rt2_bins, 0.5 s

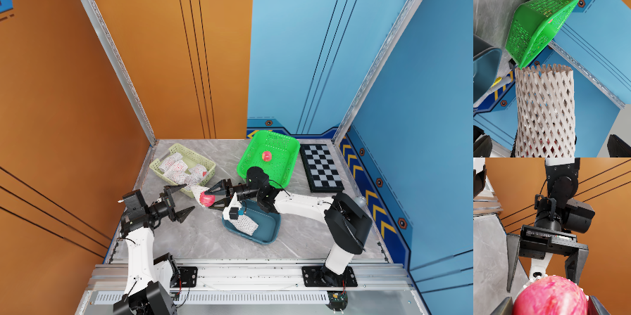R 201 148 251, -21 98 -6, 38 13 91, 59. L 235 239 209, 59 -79 -17, 58 26 77, 94. Camera -135 50 879, 65 0 -76, 0 -100 0

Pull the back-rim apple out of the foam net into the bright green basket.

0 128 128 129 129 127 130 210 128 127 128 128 129 128 14
